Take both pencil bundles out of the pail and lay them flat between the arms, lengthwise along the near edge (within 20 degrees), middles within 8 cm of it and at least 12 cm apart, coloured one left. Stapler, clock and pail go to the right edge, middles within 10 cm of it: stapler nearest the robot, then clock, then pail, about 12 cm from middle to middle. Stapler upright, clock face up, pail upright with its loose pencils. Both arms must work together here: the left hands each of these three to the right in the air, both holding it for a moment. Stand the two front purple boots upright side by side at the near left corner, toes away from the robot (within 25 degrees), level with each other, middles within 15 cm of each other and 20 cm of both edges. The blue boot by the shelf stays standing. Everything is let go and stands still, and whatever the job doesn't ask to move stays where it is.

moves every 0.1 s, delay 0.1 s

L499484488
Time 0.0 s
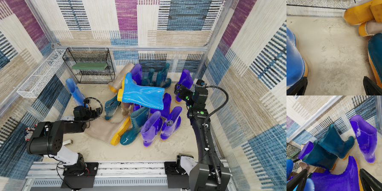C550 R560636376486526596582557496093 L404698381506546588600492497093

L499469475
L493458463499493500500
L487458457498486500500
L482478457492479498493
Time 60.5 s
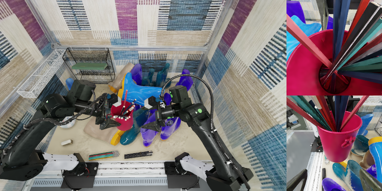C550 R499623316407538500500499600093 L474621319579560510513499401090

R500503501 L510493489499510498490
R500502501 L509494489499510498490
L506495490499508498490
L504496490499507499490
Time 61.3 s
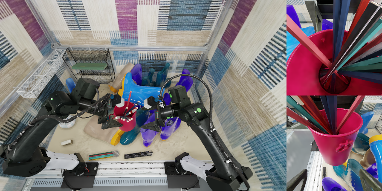C550 R498624316408539500500501600093 L477620317580560505506500400090

L501497493498504499490
L501498495
L500499497
hold
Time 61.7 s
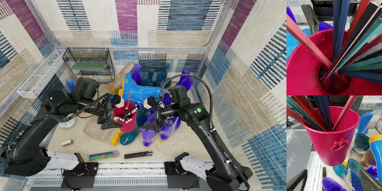C550 R498624316408539500500501600093 L477619316581559501502499400090

hold
hold
hold
hold
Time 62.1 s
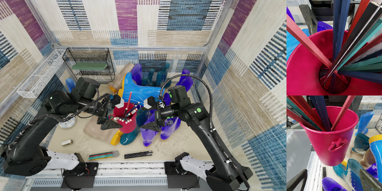C550 R498624316408539500500501600093 L477619315581559500501498400090

R489502498
R480505496
R478506497
R481507502500503500500
R484504505500504500500
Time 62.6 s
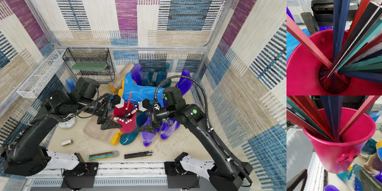C550 R493625314408540496496500600093 L477619315581559500501498400090

R484504505500504500500
R486505505499504500500
R487507506499504500500
R489507507499504500500
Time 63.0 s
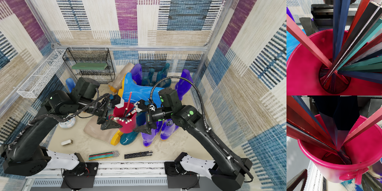C550 R488625313408539498497499600093 L477619315581559500501498400090

R489506506499503500500
R489505506
R489505505
R492505504
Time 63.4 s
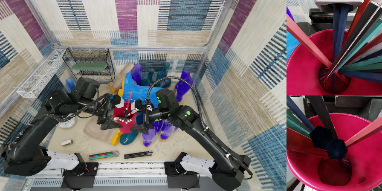C550 R485625314408539499498499600093 L477620315581559500501498400090

R495504503
R498504503
R498504503
R498504502
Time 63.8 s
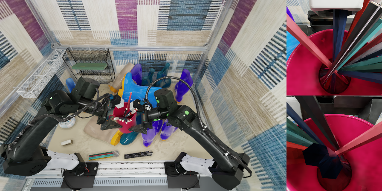C550 R484625314408539499499499600093 L477620315581559500501498400090

R498504502
R499505502
R499504502
R500502501
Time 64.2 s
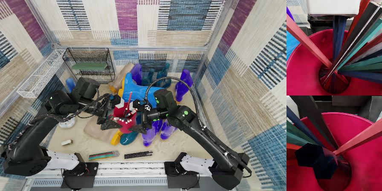C550 R484626315408539499499500600093 L477620315581559500501498400090

hold
R500500500500500500493
R500500500500500500493
R500500500500500499486
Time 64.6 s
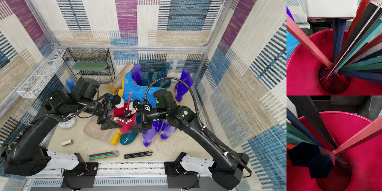C550 R484626315408539500500500600090 L477620315581559500502498400090

R500500500500500499486
R500500500500500499493
R500500500500500500493
R500500500500500500493
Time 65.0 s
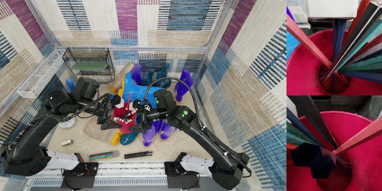C550 R484626315408539500500500600089 L477620315581559500502498400090

hold
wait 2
L501500500501500500514
hold
hold
